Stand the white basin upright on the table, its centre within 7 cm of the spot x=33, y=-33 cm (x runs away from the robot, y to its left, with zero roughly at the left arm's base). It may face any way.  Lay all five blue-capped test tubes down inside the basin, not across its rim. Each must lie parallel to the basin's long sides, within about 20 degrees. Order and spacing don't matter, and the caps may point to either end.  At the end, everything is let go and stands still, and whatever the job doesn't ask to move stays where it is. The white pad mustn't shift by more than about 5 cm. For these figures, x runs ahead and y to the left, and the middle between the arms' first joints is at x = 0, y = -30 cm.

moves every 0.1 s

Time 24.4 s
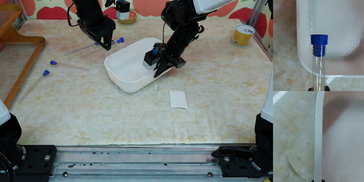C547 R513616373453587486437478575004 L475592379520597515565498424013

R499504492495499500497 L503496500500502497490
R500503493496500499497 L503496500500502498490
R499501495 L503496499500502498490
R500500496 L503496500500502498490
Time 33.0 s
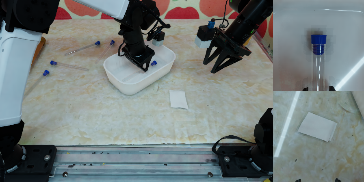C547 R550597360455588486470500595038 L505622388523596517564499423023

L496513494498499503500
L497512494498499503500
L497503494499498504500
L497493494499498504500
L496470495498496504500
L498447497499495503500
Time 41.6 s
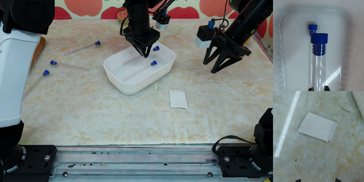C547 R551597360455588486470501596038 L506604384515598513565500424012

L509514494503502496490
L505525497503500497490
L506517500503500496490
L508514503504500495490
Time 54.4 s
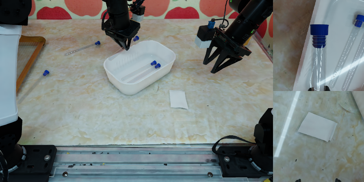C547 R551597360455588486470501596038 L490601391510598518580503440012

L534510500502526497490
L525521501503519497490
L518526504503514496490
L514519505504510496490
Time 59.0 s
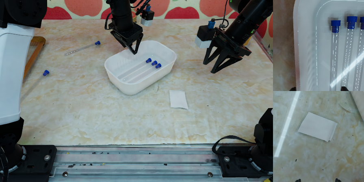C547 R551597360455588486470501596038 L493605395514598514564502423050

L472472515503504496500
L474474515504505496500
L475474516504506496500
L470476519504506495500
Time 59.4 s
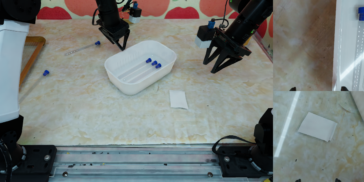C547 R551597360455588486470501596038 L481605401514598512563500422050

L476476516504504495500
L474477519505504496500
L475478520504505496500
L471479523504506496500
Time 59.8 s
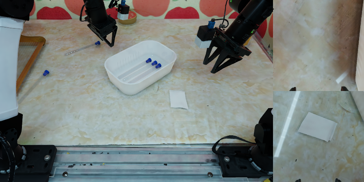C547 R551597360455588486470501596038 L471604406515598512562500422050

L478480520504505496500
L474486520503505497500
L474489519502506497500
L470489523502506496500
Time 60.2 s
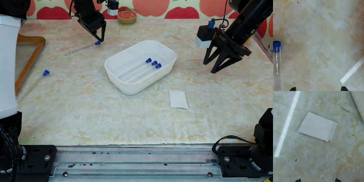C547 R551597360455588486470501596038 L461604413516598512560500420050

L476488519503504496500
L475491518503504497500
L477495518503505497500
L473499523503506497500
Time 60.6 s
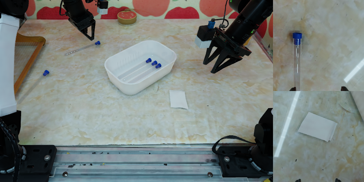C547 R551597360455588486470501596038 L452606417517598512560499420050

L480497518502505497500
L484505514502504497500
L491513511503505497500
L494517510503505496500
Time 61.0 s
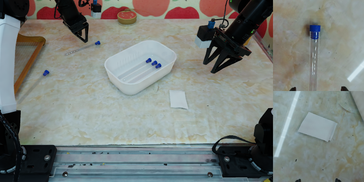C547 R551597360455588486470501596038 L445612422517598510557499418050

L499522508503504496500
L499521507503503497500
L501516507504502497500
L503508509505502497500
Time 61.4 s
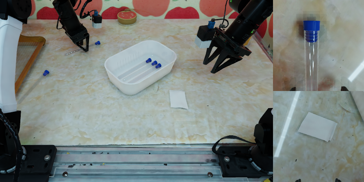C547 R551597360455588486470501596038 L444622421518598508556497417050

L503504509505502497500
L503502508505502497500
L503502507504502497500
L503502505503501497500
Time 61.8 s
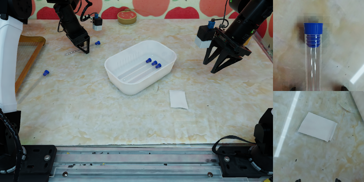C547 R551597360455588486470501596038 L444624422518598510555498417050

L503505505503501497500
L503505505503501497500
L503507505503501498500
L503510505503501498500
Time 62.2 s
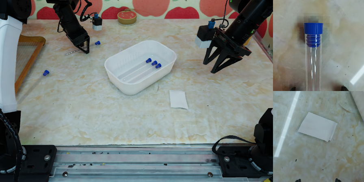C547 R551597360455588486470501596038 L444624422519598510555498417050

L503510505502501498500
L503510505502501498500
L503510505
L503510505
L503510505
L503510505
L503510505
L503510505
L503510505
L503510505
L503510505
L503510505
L503510505
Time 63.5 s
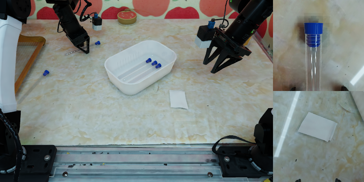C547 R551597360455588486470501596038 L444624422519598511555498417050

L503510505502501499460
L503510505502501499460
L502508505502501499469
L500509507503501501488
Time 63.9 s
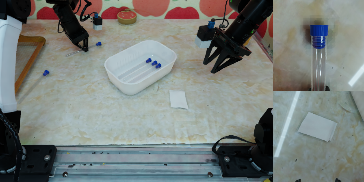C547 R551597360455588486470501596038 L445624422522597510555496417012

L499509507503501501489
L499509507503501501489
L498509507503501501490
L499498507
L499488507
L502465505502500500490
L506442502501499500490
L518426494501498498490
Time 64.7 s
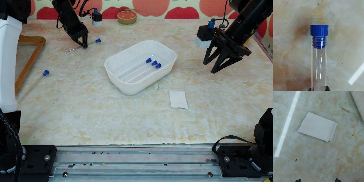C547 R551597360455588486470501596038 L445618423521597510556496417012

L528421483499497498490
L526438480499497498490
L529444477500497498490
L529450477502496497490
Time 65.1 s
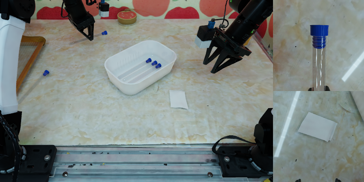C547 R551597360455588486470501596038 L454608418521598506556493417012

L532453476502496497490
L524458481503496497490
L528464480503496497490
L530470477503496497490
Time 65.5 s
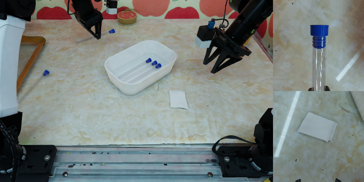C547 R551597360455588486470501596038 L463604411521598504557490419012

L535471474503496497490
L529470482505496496490
L531469485507496495490
L532470484507495495490
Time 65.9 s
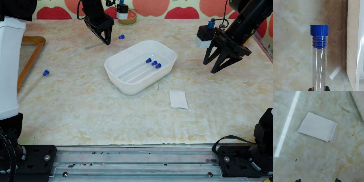C547 R551597360455588486470501596038 L472604402521598501558488419012

L535470481506495495490
L530470487506496495490
L532471485506496495490
L532472484506496495490
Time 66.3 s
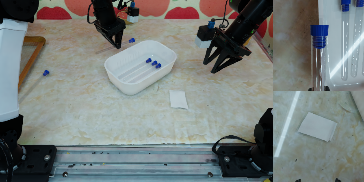C547 R551597360455588486470501596038 L482603396522598501559487420012

L535472480505495495490
L529471485506496495490
L532470484506496495490
L532471483505495495490
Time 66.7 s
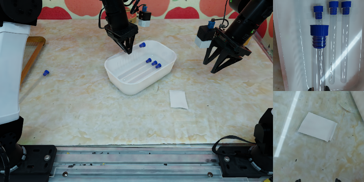C547 R551597360455588486470501596038 L492603389522598500560487421012

L535471481505495494490
L529471486505495494490
L530475485505496494490
L531478484505495494490
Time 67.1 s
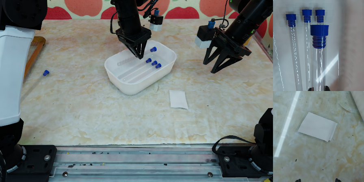C547 R551597360455588486470501596038 L501604382522598500561486422012

L535482482505495494490
L528481487505496494490
L521494493504497494490
L512508500504496495490
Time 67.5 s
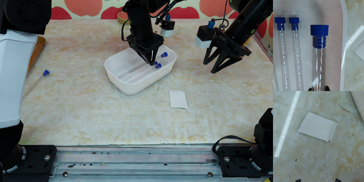C547 R551597360455588486470501596038 L509606376523597501562486423012

L507520503504496495490
L508512505504497495490
L511510508505498494490
L511508510505498494490
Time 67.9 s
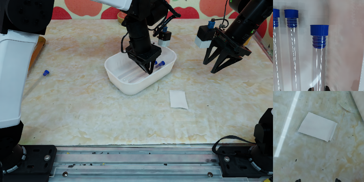C547 R551597360455588486470501596038 L508614375523597501564485424012

L509511508505499495490
L507511506504499496490
L507507507504499496490
L508502508504499496490
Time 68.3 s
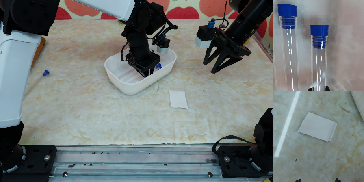C547 R551597360455588486470501596038 L508621375524597502564486425012

L508497508504499496490
L507496507503499497490
L506498505503499497490
L505500505502499497490
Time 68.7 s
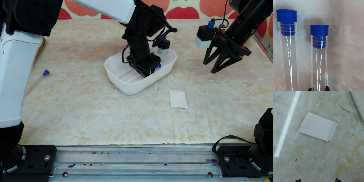C547 R551597360455588486470501596038 L509623376525597503564486424012

L505501504502499498490
L505500504
L504499502
L502498502
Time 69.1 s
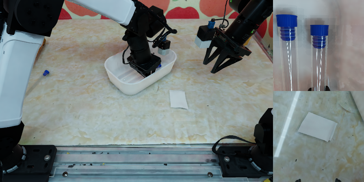C547 R551597360455588486470501596038 L510624377526596504564486424012

L502498502
L502498502
L502498502
L502498502
L502498502
L501498502
L502498501
L502498501
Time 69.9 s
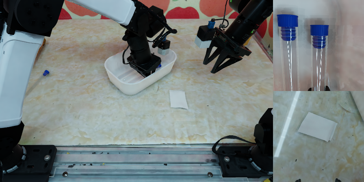C547 R551597360455588486470501596038 L510624377527596504564486425012

L502498501
L502498501
L502498501
L502499501501501499514
L502498501501501499512
L501499501501501499510
hold
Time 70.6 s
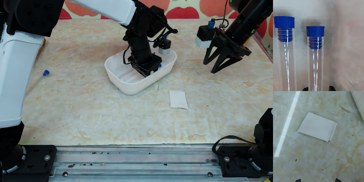C547 R551597360455588486470501596038 L511623377527596505564485425023

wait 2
L499489500501500500500
L499478500501499500500
L499455500501498501500
L499431501501496501500
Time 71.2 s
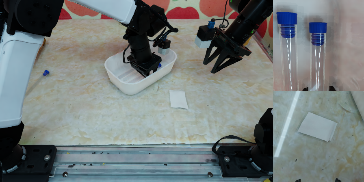C547 R551597360455588486470501596038 L510621377525597504565487425023

L489416501503494500513
L488430499504495499513
L474433493503493500507
L464453493503493501500
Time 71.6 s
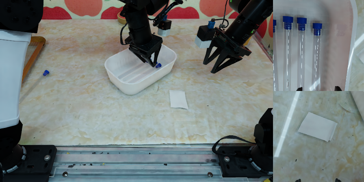C547 R551597360455588486470501596038 L509606377525597507567488427036

L455466494503491502500
L447475496503491501500
L458481498503493501500
L461484499504493500500
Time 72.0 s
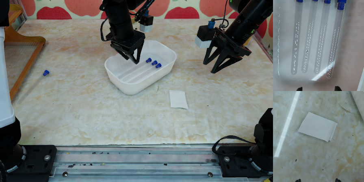C547 R551597360455588486470501596038 L495601375520597509574491433036

L462485498505494499500
L456485496505494499500
L465481501506495498500
L466481503507496498500
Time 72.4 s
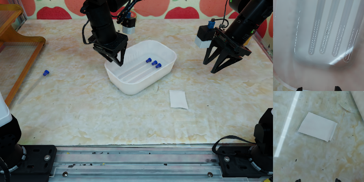C547 R551597360455588486470501596038 L481601373517598511579493439036

L465484501507496499500
L457488498506495500500
L465486499506496500500
L465486500506497500500
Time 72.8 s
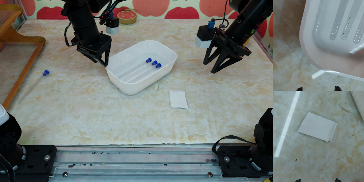C547 R551597360455588486470501596038 L469601372515598514583496444036

L464487500506497500500
L456489498506496501500
L465488499506497500500
L465488498506498500500
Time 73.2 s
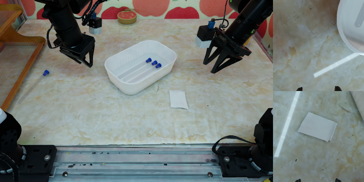C547 R551597360455588486470501596038 L457601371512598517586498449036

L464489498506498501500
L456491496505496501500
L466490497505497501500
L466491497505498501500
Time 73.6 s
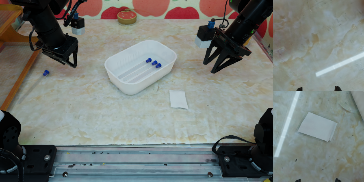C547 R551597360455588486470501596038 L445602370509598519589501455036

L464492496505498502500
L456494495505497502500
L466492497505498501500
L468497498505499502500
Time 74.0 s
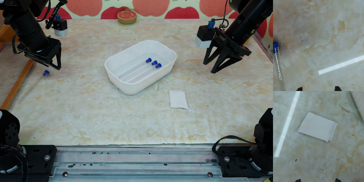C547 R551597360455588486470501596038 L432603369505598521592503461036

L468503498505498502500
L461508497505496503500
L469503499505498502500
L476503503506499502500
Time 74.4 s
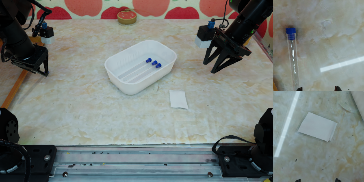C547 R551597360455588486470501596038 L422608367502598520594505467036

L481504506507500502500
L483507504506499502500
L484507504505499502500
L487504505505499502500
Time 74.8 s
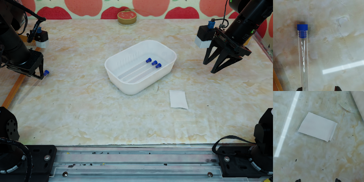C547 R551597360455588486470501596038 L417611367500597522595507469036

L488503505505500502500
L492501504504500501500
L493500504503500501500
L494501503503500501500
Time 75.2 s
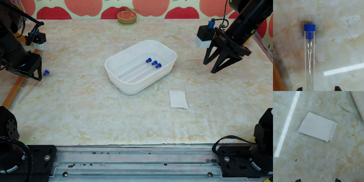C547 R551597360455588486470501596038 L415613368499597524595508470036

L493503502
L493503501
L493502502502499501500
L495499503
